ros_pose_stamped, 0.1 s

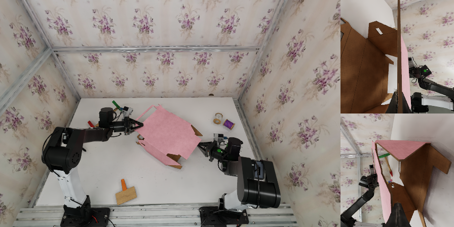R 305 -217 104, 60 75 -26, -15 -21 -97, 0. L 408 87 140, 22 -96 -20, -18 -24 95, 3. Camera -141 -57 885, 65 -1 -76, -1 -100 1
right_pose: {position: {x: 0.3054, y: -0.2169, z: 0.1044}, orientation: {x: -0.752, y: 0.256, z: -0.205, w: 0.572}}
right_gripper: {position: 0.0000}
left_pose: {position: {x: 0.4078, y: 0.0869, z: 0.1396}, orientation: {x: 0.775, y: -0.005, z: 0.143, w: 0.616}}
left_gripper: {position: 0.0027}

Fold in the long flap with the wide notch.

right_pose: {position: {x: 0.3093, y: -0.2132, z: 0.1451}, orientation: {x: -0.748, y: 0.256, z: -0.207, w: 0.575}}
left_pose: {position: {x: 0.4009, y: 0.0911, z: 0.1141}, orientation: {x: 0.788, y: 0.023, z: 0.117, w: 0.604}}
left_gripper: {position: 0.0000}
